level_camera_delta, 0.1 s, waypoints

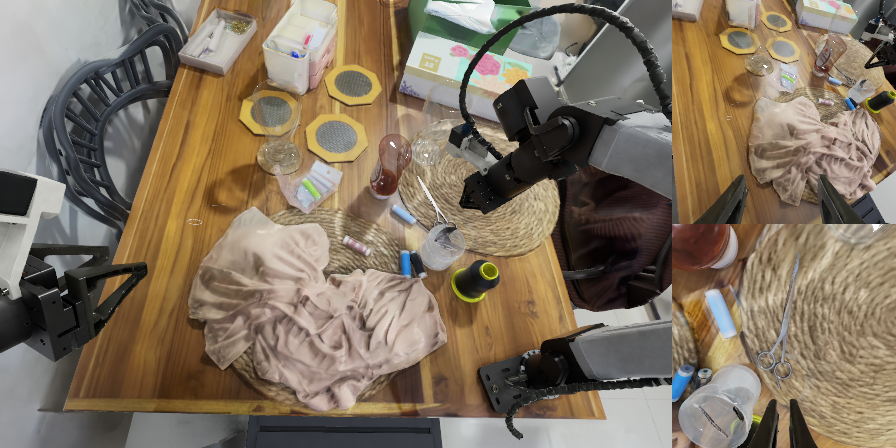R 284 506 315, -15 98 15, 84 5 54, 11. L -196 346 121, 46 59 66, 88 -26 -39, 54. Camera 596, 8 89 45, 100 -9 0

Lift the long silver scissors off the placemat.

R506532501488501486502 L500499501499500500499
